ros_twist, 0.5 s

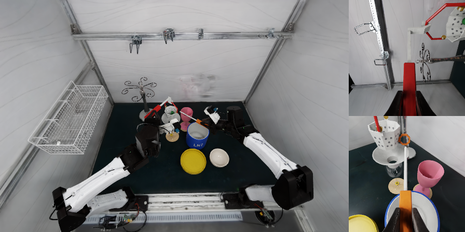R 351 -106 249, 51 74 -44, 82 -57 0, 18. L 293 150 394, 100 1 -4, -4 5 -100, 18. Camera -131 64 888, 64 -1 -77, -2 -100 0

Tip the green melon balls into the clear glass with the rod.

right_twist: {linear: {x: 0.012, y: 0.032, z: 0.008}, angular: {x: 0.00, y: 0.00, z: 0.01}}
right_gripper: {position: 0.000}
left_twist: {linear: {x: 0.000, y: 0.000, z: 0.000}, angular: {x: 0.00, y: 0.00, z: 0.00}}
left_gripper: {position: 0.000}
